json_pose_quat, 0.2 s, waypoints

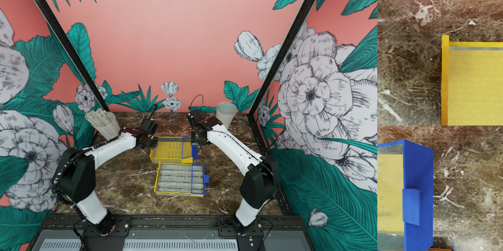R 356 -129 170, 35 -2 -94, -3 -100 1, 0. L 390 153 83, 41 0 -91, 0 -100 0, 16. Camera -52 -61 799, 64 -1 -77, 0 -100 1
{"right": {"position": [0.356, -0.129, 0.170], "rotation": [0.005, 0.984, -0.016, 0.180], "gripper": 0.000}, "left": {"position": [0.390, 0.153, 0.083], "rotation": [0.001, -0.978, 0.001, -0.209], "gripper": 0.016}}

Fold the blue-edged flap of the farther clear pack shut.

{"right": {"rotation": [0.004, 0.983, -0.015, 0.181]}, "left": {"position": [0.389, 0.152, 0.083], "rotation": [-0.002, -0.978, 0.009, -0.209], "gripper": 0.000}}
